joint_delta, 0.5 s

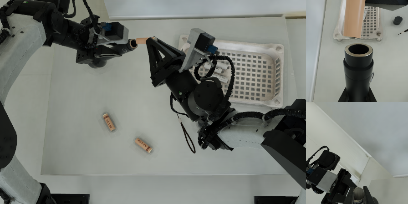R joints 50 109 43 76 15 45, 352 38 206, 81 56 17, 49 -49 -72, 13. L joints -10 107 85 -53 44 82, 370 129 142, 6 -72 -69, -99 7 -15, 21. Camera 1 4 853, 31 5 -95, 1 -100 -5

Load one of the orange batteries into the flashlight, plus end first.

R507501503522498512487 L500500500500500500479
